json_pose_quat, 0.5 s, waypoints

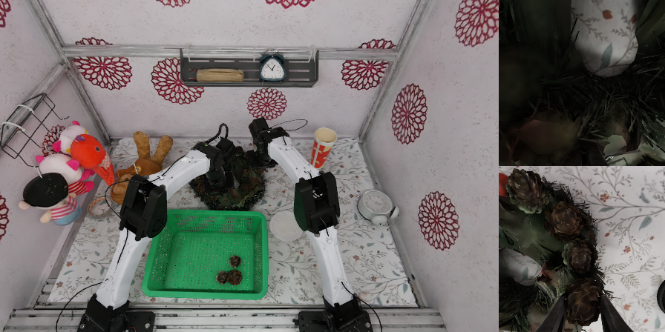R 512 -104 105, 37 9 -93, 21 -98 -1, 36. L 417 27 50, 7 -15 -99, 15 -98 16, 0. Camera -140 -56 873, 65 -1 -76, 0 -100 1
{"right": {"position": [0.512, -0.104, 0.105], "rotation": [0.024, -0.976, -0.101, -0.191], "gripper": 0.036}, "left": {"position": [0.417, 0.027, 0.050], "rotation": [0.077, 0.994, 0.077, 0.028], "gripper": 0.000}}

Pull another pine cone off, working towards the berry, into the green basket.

{"right": {"position": [0.516, -0.103, 0.136], "rotation": [0.030, -0.969, -0.097, -0.225], "gripper": 0.000}, "left": {"position": [0.414, 0.030, 0.020], "rotation": [0.061, 0.995, 0.076, 0.015]}}
